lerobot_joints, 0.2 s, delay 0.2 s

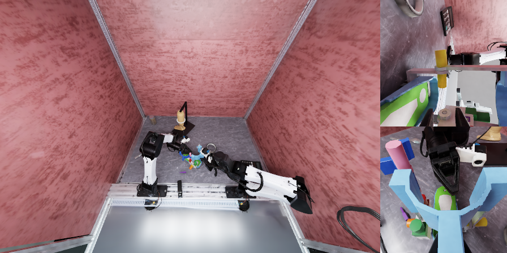R joints 61 54 34 -13 7 3, 174 -37 178, 51 67 -54, 80 -59 3, 14. L joints -18 119 66 -44 78 16, 262 48 87, -32 -92 -20, -19 -14 97, 24. Camera -130 52 873, 64 0 -77, 1 -100 1
{"right_j1.pos": 61.4, "right_j2.pos": 54.4, "right_j3.pos": 34.1, "right_j4.pos": -12.6, "right_j5.pos": 7.0, "right_j6.pos": 3.0, "right_grip.pos": 15, "left_j1.pos": -17.9, "left_j2.pos": 118.9, "left_j3.pos": 65.6, "left_j4.pos": -44.3, "left_j5.pos": 78.3, "left_j6.pos": 15.6, "left_grip.pos": 25}

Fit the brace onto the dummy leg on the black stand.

{"right_j1.pos": 61.4, "right_j2.pos": 54.4, "right_j3.pos": 34.1, "right_j4.pos": -12.6, "right_j5.pos": 7.0, "right_j6.pos": 3.0, "right_grip.pos": 0, "left_j1.pos": -15.2, "left_j2.pos": 123.0, "left_j3.pos": 69.7, "left_j4.pos": -61.4, "left_j5.pos": 78.3, "left_j6.pos": 29.6, "left_grip.pos": 25}
